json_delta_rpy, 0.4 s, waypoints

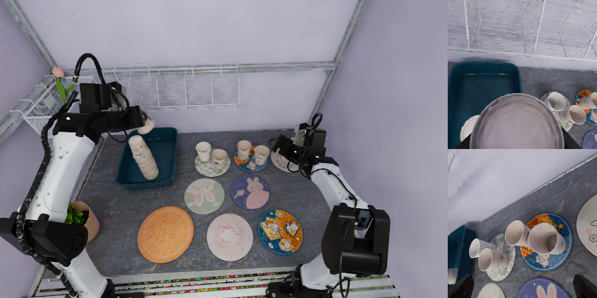R 466 -306 209, 80 32 -51, -7 -79 -60, 92. L 503 218 354, 79 -21 -58, -6 -96 26, 59. Camera -63 -49 818, 65 -4 -76, -6 -100 0

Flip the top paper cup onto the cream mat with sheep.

{"right": {"position": {"x": -61.6, "y": 104.7, "z": 53.2}, "rotation": {"roll": 30.1, "pitch": -2.6, "yaw": 8.6}}, "left": {"position": {"x": -48.8, "y": -80.5, "z": 3.6}, "rotation": {"roll": -37.3, "pitch": -0.4, "yaw": 0.6}, "grip": 0.52}}
